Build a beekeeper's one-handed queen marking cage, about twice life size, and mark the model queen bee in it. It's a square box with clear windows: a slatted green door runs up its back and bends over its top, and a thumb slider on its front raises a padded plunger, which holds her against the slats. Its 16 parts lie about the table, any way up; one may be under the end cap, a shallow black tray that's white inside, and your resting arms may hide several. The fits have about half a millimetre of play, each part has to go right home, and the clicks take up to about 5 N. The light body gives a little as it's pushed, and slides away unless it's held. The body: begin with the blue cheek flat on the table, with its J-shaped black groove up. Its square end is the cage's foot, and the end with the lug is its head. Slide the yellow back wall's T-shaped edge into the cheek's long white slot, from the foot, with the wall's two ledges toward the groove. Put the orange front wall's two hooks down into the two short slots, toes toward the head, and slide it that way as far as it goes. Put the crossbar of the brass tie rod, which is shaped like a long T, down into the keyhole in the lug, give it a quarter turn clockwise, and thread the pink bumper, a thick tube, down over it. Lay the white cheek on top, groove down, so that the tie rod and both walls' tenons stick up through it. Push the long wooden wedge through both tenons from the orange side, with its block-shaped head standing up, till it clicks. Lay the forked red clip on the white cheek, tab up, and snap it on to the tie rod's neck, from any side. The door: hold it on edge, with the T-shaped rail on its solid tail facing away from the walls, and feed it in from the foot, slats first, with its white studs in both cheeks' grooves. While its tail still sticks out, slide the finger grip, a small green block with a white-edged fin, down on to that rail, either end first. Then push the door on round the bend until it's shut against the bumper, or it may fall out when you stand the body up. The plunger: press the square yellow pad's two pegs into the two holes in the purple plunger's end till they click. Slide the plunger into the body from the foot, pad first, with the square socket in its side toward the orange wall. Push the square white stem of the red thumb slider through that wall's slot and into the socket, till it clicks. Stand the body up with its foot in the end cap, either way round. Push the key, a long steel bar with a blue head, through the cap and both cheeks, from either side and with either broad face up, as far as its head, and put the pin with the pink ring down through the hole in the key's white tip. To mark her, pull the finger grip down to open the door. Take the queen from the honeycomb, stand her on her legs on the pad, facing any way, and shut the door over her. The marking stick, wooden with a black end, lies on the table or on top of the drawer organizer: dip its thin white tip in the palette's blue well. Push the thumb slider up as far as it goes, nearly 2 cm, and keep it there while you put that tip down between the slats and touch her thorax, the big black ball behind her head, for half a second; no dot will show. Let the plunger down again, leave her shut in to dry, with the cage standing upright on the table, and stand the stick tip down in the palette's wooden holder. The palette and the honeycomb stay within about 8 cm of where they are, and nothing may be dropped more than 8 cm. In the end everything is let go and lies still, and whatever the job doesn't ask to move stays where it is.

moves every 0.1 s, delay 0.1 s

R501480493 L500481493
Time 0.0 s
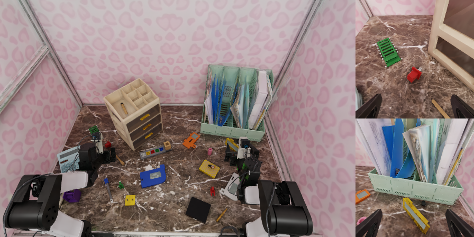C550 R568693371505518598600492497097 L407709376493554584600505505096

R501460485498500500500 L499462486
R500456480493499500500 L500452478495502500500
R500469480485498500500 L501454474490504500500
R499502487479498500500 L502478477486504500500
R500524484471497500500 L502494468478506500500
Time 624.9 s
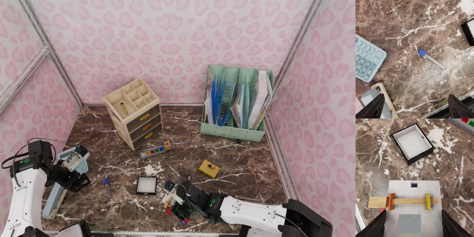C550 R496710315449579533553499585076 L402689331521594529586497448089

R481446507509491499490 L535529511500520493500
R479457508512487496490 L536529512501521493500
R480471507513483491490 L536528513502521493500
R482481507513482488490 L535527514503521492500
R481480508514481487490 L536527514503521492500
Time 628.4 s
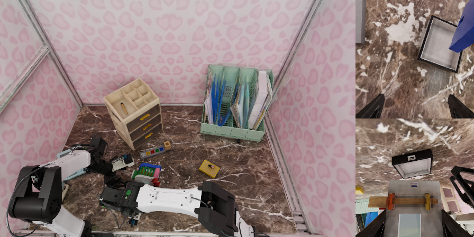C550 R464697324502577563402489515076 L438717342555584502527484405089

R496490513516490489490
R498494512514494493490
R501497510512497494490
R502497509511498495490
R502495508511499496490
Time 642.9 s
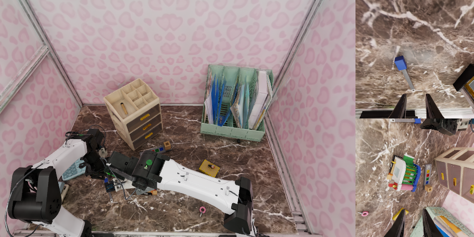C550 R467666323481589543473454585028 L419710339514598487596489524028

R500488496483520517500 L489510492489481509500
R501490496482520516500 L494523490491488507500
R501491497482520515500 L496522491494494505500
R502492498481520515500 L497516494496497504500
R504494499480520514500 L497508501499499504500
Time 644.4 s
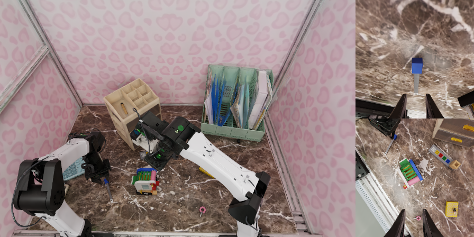C550 R479657332468593516555505583028 L416715336508597479590502544028

R503501500477520510500
R504501499477520510500
R504502499476519510500
R504501499476519510500
R504503499476519510500
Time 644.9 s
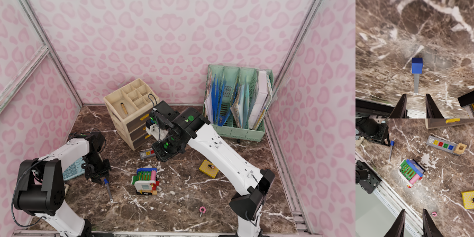C550 R484656336462592506573526563028 L416715336508597478590502544028

R504503498476519509500
R504503498476519509500
R503501500477519510500
R504502500476519510500
R503501500477520511500
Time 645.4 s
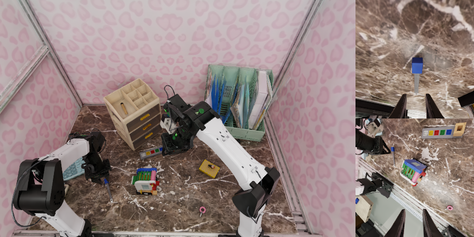C550 R489657340454589498583543535028 L416715336508597478590502544028

R502500501477520511500
R501499502478519511500
R501498504478519512500
R501499505478519512500
R501499505478520512500
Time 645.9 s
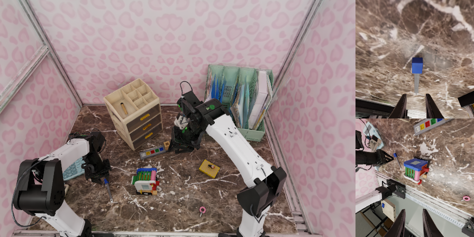C550 R494657343446584493584554501028 L416715336508597478590502544028

R502498506483514510500
R503498506487509509500
R503499506491504508500
R502500505492502506500
R501501503492501505500
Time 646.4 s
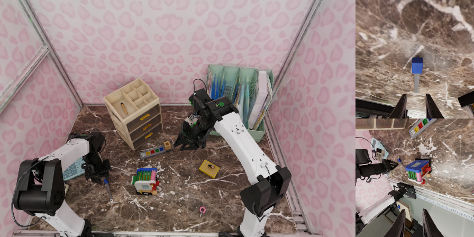C550 R499657346439579493579558481028 L416715336508597478590502544028

R500502502493500505500
R499503504494499505500
R499504505494499505500
R498504505494499505500
R496504504494498505500
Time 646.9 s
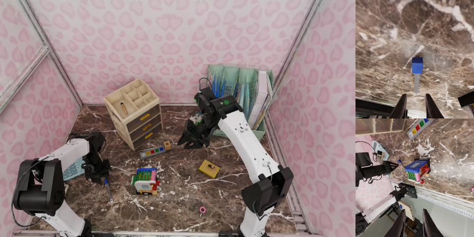C550 R502656348439579493578559477028 L416715336508597478590502544028

R493505503494498505500
R492505502494498505500
R492505502494498505500
R492505502494498504500
R492505502494499504500
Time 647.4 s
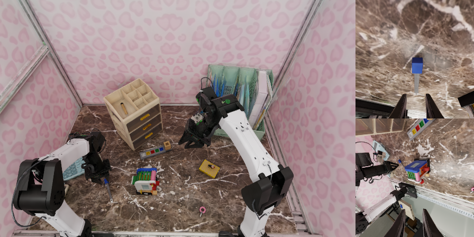C550 R503656348438578492577559477028 L416715336508597478590502544028

R493505502495499504500
R496502500497499503500
R498500499
hold
hold
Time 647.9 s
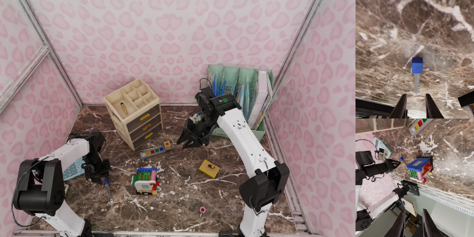C550 R501657348435575488575561476028 L416715336508597478590502544028

R500502500
R500502500
R500502500
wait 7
L501507499
L501514497
L501513499
L501514502501500499500
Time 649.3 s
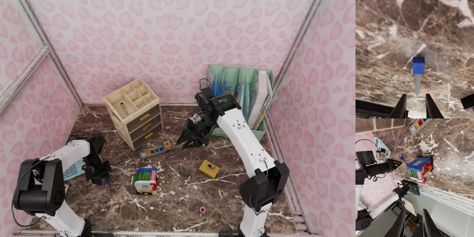C550 R501657348435575488575561475028 L416717334508597477590503543028

L501514504
L501516502
L501514502
L501513502
L502513502
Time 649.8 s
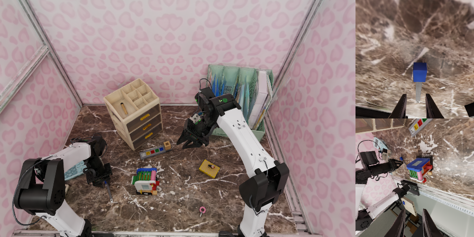C550 R501657348435575488576561475028 L416720334508597478590502543028

L502514501
L502515501
L501514501
L501510502
L501507502
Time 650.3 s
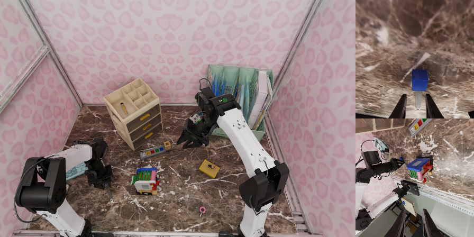C550 R501657349435575488576561476028 L416724333508597478590502543028

L501506502
L501506502
L501506501
L501505500
L501502500
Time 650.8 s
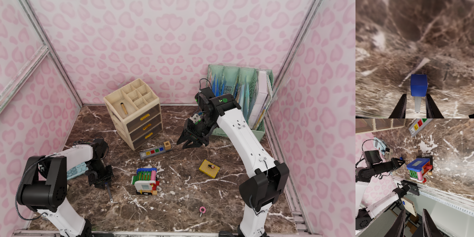C550 R501657349435575488576561476028 L416725334508597478590502543028

hold
hold
L500500500500500500473
L500500500500500500473
L500500500500500500491
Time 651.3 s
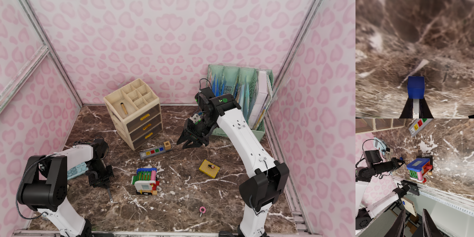C550 R501657349435575488576561476028 L417725334509597479590501543009

L500500500500500500493
L500500500500500500493
L500500500500500500493
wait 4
R493508499500500500506 L500485500
R485516497500500500506 L500470500
R482518496 L500461500
R482511497503500501500 L503451503506502501493
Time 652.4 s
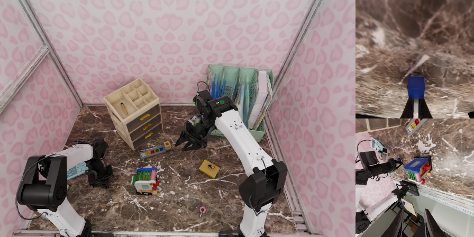C550 R499662348436576485576559473033 L417723334509597478590502543008

R485503500505500503500 L506447501509503502493
R487500501506501503500 L508446499511504502493
R491496500505501503500 L505459498508502502493
R494491499505500502500 L504460499508502502493
R498487499505500503500 L504459499509503503493
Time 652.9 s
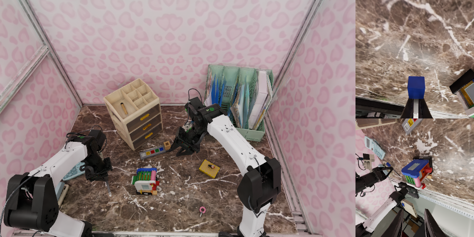C550 R494669348437576484577558473033 L420706335509599490592496539008

R499486498505500502500 L506451502512504504493
R499486497505500502500 L503458503511503503493
R500487497504500502500 L503458502511502503493
R500488497504500502500 L503458501511502504493
R500493498 L505451502514503504493
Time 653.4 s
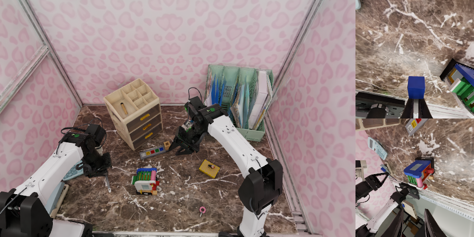C550 R494667348436575487576560474033 L424693336507600501594493534008

R499498499 L503458503513503504493
L503458503514503504493
R500503500 L506459503515504506493
R500502500 L506461504515504505493
R500502501 L510465506519505506493
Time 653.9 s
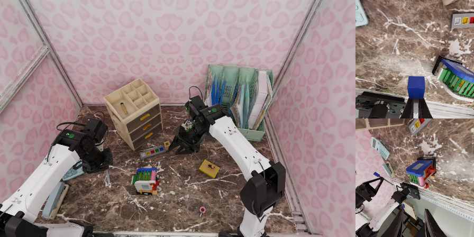C550 R494665347435575489575561476033 L428679337505599515596492525008

L513471508521506508493
L519478511524509510493
L522482515526509510493
L521485519528508510493
L521486521528508509493
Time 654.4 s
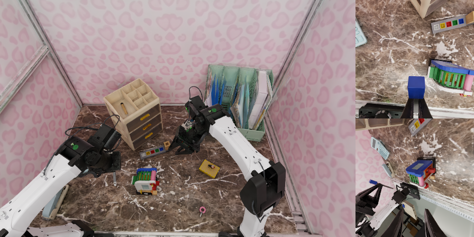C550 R494665347435575488575561475033 L438674336500594533600498508008

L522484523530508508493
L523481524531508508493
L524479524531508507493
L525477524531508507493
L525477524531509507493
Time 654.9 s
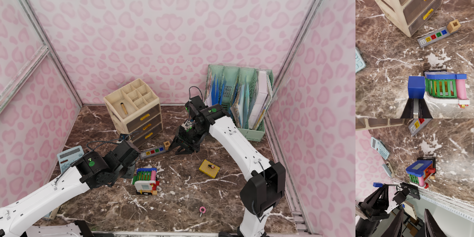C550 R494665347435575488575561475033 L449675338497582557599510491008

L527476523531509507493
L527476522531509507493
L529475522531510507493
L529475522531510507493
L530475521530510507493
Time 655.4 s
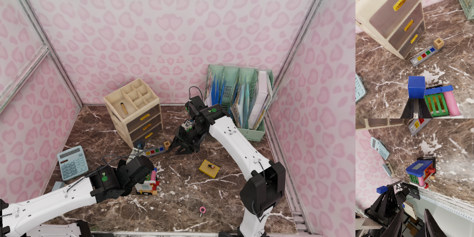C550 R494666347435575488575561475033 L460675341502563577594525477008

L532473520530510506493
L533471519530510505493
L533473518531510504493
L533475517531510503493
L531478516530510502493
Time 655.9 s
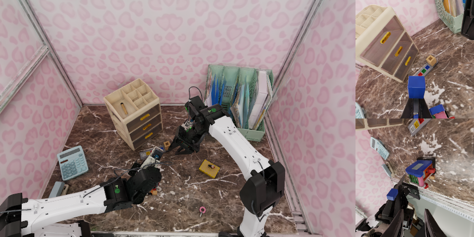C550 R493666347435575488575561475033 L472676345511541590584545469008

L529477514527509499493
L525474512525507496493
L521472510522506494493
L517472508519505493493
L513474506517504492493
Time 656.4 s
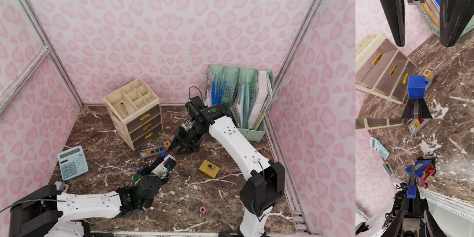C550 R493666347435575488575561475033 L481681348521522595574560470008

L511475505514504492493
L510478505513503493493
L509479505512503493493
L509482504511503494493
L506482503510503494493
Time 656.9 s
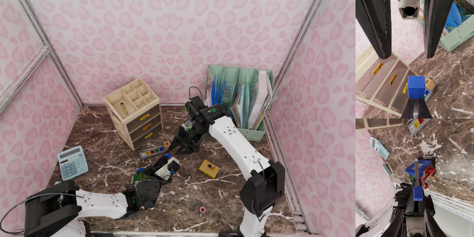C550 R493666347435575488575561475033 L485681349526512596573563473008

L504479502508502493493
L502478502507501492493
L501479502506500493493
L501481502505500493493
L500483502505500494493
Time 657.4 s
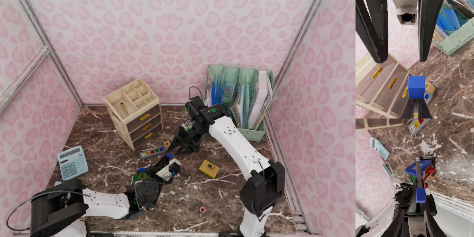C550 R493666347435575488575561475033 L486680349528508596572564473008

L500485502504500494493
L500488502503500495493
L499492502502500497493
L499495501
L500497501
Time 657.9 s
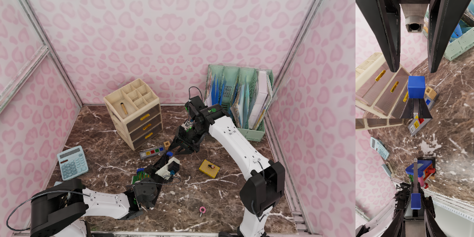C550 R493666347435575488575561475033 L486677350529503596575561475008

hold
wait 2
R499501498501501500500
R499503496502502499500
R496506496502502499500
R495507494
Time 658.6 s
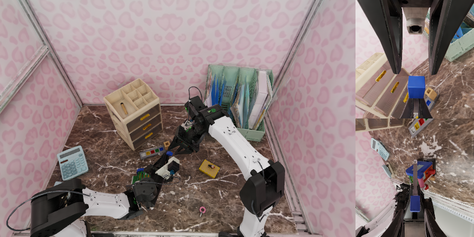C550 R493667348435576489575561475033 L486677350529503596576561476008

R495503494
R495502495
R496502494
R495502494
R497500494
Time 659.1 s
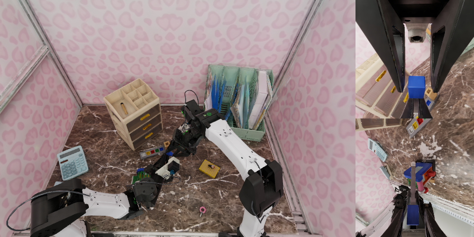C550 R491671347436576489576560475033 L486677350529503596576561476008

R499498495
R500496495
R501496495
R502496494
R502496494
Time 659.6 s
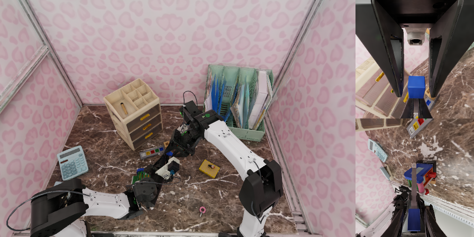C550 R490672348436576490576561475033 L486677350529503596575561476008

R501496495
R500497497
hold
R501502499
hold
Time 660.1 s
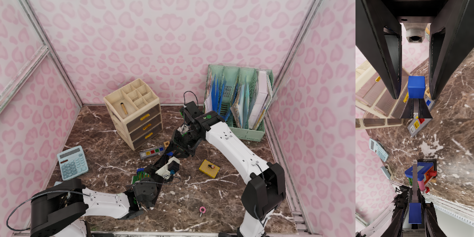C550 R490670346436576491575561475033 L486677350529503596575561476008

hold
hold
R500499501500500501472
R500499501500500501473
R500499500500500501488
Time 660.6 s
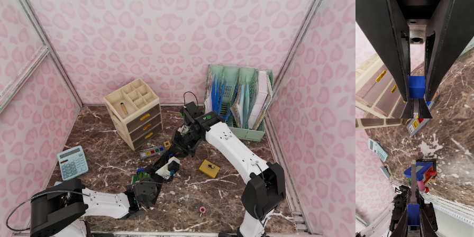C550 R490671346436576491575561475017 L486677350529503596575561475008

R500500500500500500490
R500500500500500500490
R500500500500500500490
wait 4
L499500500500500500514
L500500500500500500514
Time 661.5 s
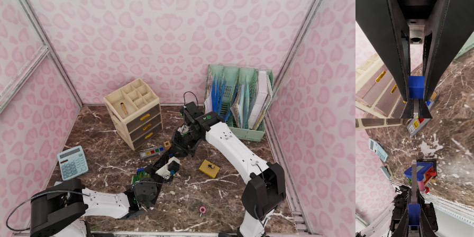C550 R490671346435576491575561475016 L486677350529503596575561475009

L500500500500500500511
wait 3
L498501492
L497501486
L496502482
L496505484
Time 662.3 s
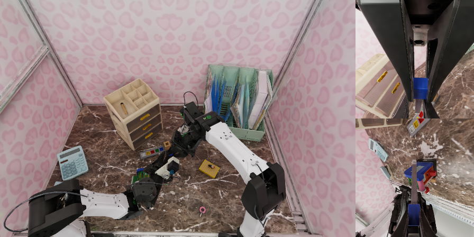C550 R490671346435576491575561475016 L486675348529502596576560476020

L495507486
L494508488
L493508487
L494508487
L494508488
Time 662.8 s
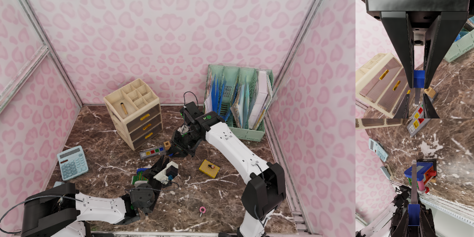C550 R490671346435576491575561475016 L485674344529501596576560476020

L494509488
L495509491
L495509493
L496508495
L497509495
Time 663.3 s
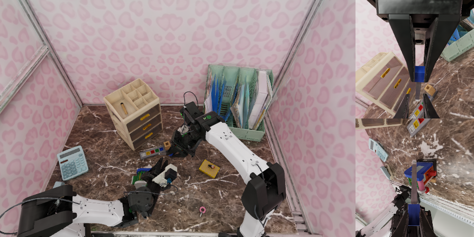C550 R490671346435576491575561475016 L484674342529501596577560476020

L498509495
L498509496
L498507497
L498505498
L499503499
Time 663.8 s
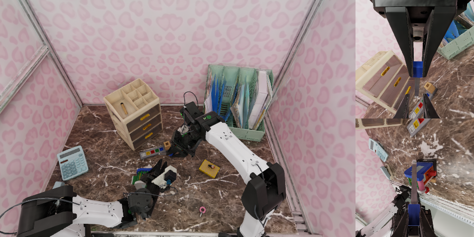C550 R490671346435576491575561475016 L484676341529502596576561476020

hold
hold
hold
L496502501494504503480
L493504502488509505480
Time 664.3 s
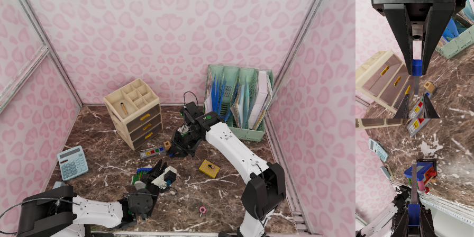C550 R490671346435576491575561475016 L483676341529503596575561475014

L491505502483513506494
L492513503480515509500
L497522500477518513500
L500524498476520514500
L500521497476520512500
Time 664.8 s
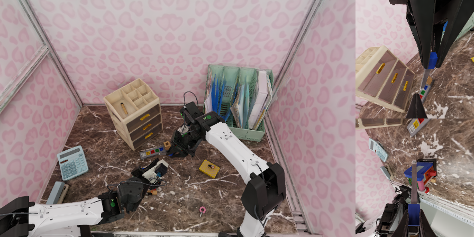C550 R490671346435576491575561475016 L477675343539521590568559457000

L499519495476520511500
L499517494476521511500
L498515493476521510500
L498513492477522509500
L498512490478522509500
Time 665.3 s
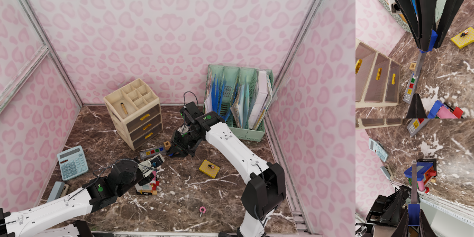C550 R490671346435576491575561475016 L473679344549549572552551431000

L498512489478523509500
L497512489477523509500
L496513489477523509500
L495512487477523509500
L495511486477523508500
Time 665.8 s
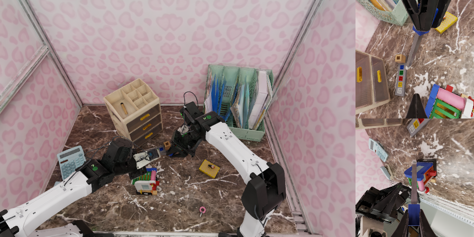C550 R490671346435576491575561475016 L469682345554570547532534412000

L493511486476522508500
L492510486476522507500
L491509485476522506500
L494506484482517503500
L497507483487513501500
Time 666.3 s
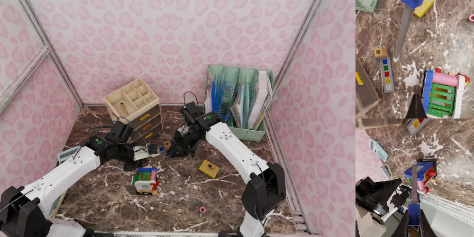C550 R490671346435576491575561475016 L465685346551585516511513401000

L500507484490510500500
L501507491492508499500
L501508496493506499500
L501507498494506499500
L502505498495505498500
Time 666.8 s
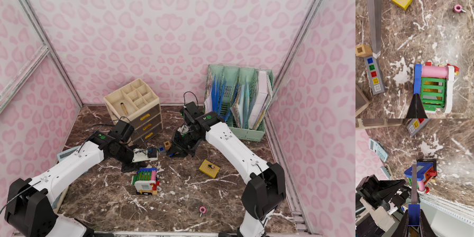C550 R490671346435576491575561475016 L464689342548587504502504400000

L502502499496504497500
L503499499496503497500
L503499499497503497500
L503499499496503497500
L503499499497503497500
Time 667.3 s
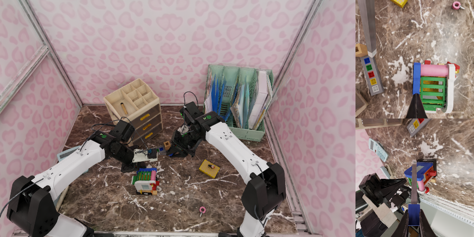C550 R490671346435576491575561475016 L463690342548588502500502400000

L503499499497502498500
L502499498
L502498499
hold
hold
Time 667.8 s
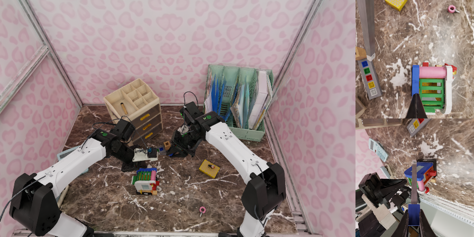C550 R490671346435576491575561475016 L464689342550587498498499400000

hold
R513491502507497503490
R525483503513494505490
R534474503519491508490
R538468503522489510490
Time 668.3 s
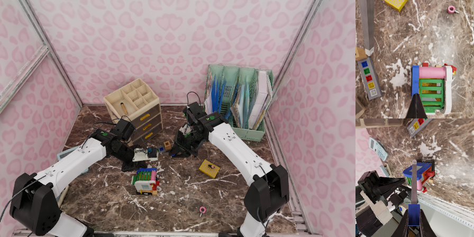C550 R494669346435576494575563481016 L464689342550587498498499400000

R536469500523487510490
R533472498522485510490
R532474498521484510490
R531474497521484510490
R523474492521487510490
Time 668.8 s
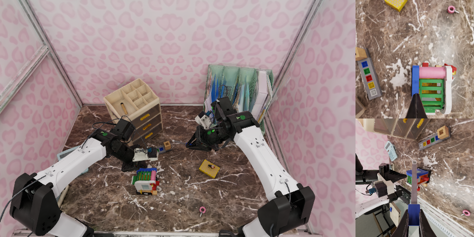C550 R510658348428569507569572507016 L464689342550587498498499400000

R514473486521490510490
R495475476519497510490
R482477472517503511490
R471480474514509511490
R466481480511515510490
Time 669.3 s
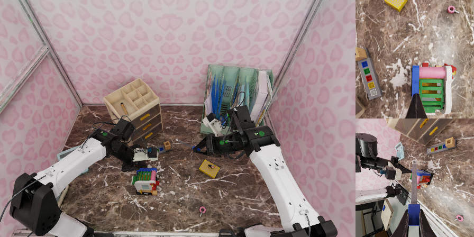C550 R513651337422560517562573527016 L464689342550587498498499400000

R469483492509518509490
R470485496507522509490
R471484498507525509490
R473484498506524509490
R475481498507526510490
